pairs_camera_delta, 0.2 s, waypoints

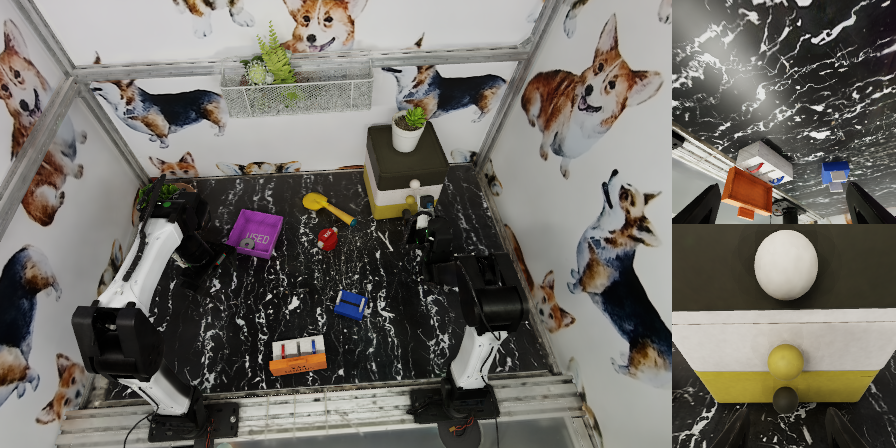R 229 -28 1049, -13 -63 77, 99 -12 7, 51. L -274 137 864, 26 63 73, 44 -75 50, 86. Camera 954, -1 -56 -83

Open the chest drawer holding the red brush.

R: position x=-3 y=-17 z=+9 rotation rx=-1.0 ry=+0.0 rz=+0.0 grip=-1 | L: position x=+0 y=+0 z=+0 rotation rx=+0.1 ry=+0.0 rz=+0.0 grip=+1
